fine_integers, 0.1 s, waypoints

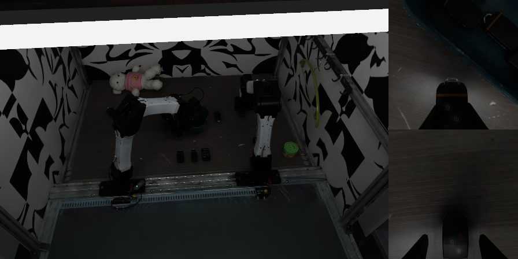R 416 -309 32, 34 -2 -94, -7 -100 -1, 59. L 249 44 75, 30 12 -95, 28 -96 -3, 31. Camera -668 36 1138, 65 -5 -75, -8 -100 0
41623,-30949,3248,30878,-1105,5359,5942,24938,4371,7485,-29992,-4150,-4827,3110

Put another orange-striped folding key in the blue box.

41481,-31031,1933,30908,-994,5085,5986,33209,4200,13103,-31448,992,-5395,0
